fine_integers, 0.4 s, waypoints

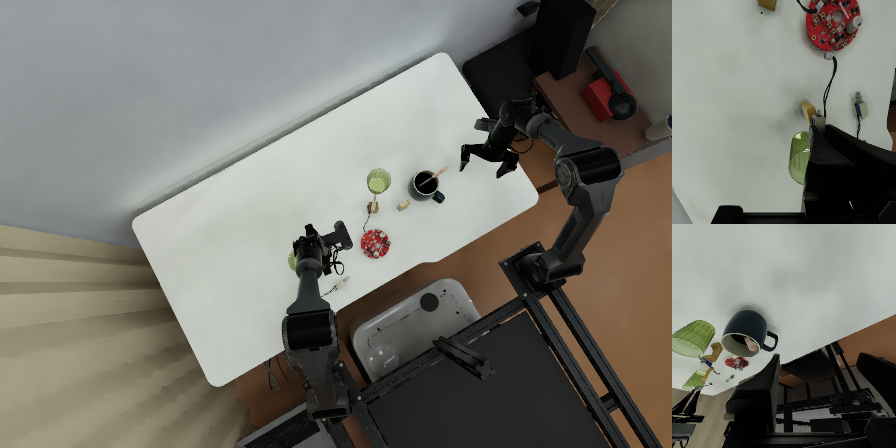R 297 -350 151, -28 25 -93, -66 -76 -1, 99. L 326 147 103, -1 -14 -99, -99 12 -1, 11. Camera 225 162 1258, 13 -7 -99, -50 -87 0
29698,-34950,15147,-27649,10291,5396,9867,32650,14683,10306,20178,-22758,1519,1149

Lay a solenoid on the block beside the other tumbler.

29710,-34961,15163,-27650,10289,5394,9980,32433,14665,8956,20056,-22845,1434,0
